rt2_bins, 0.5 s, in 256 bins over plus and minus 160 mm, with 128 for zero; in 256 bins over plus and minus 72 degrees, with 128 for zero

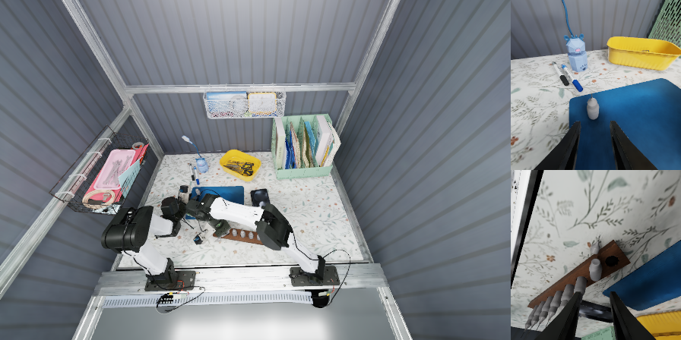R 188 90 82, 7 -9 -99, 79 62 0, 38. L 385 265 57, 89 -26 -38, -27 -96 0, 41. Camera -130 -60 892, 63 -1 -77, -3 -100 -1

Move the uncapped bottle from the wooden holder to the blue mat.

0 126 136 106 139 135 128 149 128 128 128 128 128 128 142
